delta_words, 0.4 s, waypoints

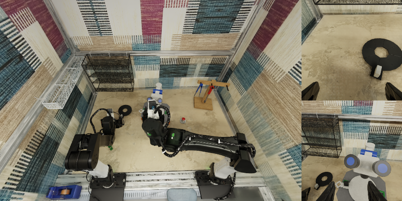R -3 537 385, -13 15 98, 99 0 13, 47. L -286 802 489, -18 46 87, 98 9 16, 93. Camera 884, -1 77 63, 100 1 0

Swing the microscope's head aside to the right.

R left 2 up 4 away 10 tipaway 0 close 1 L right 0
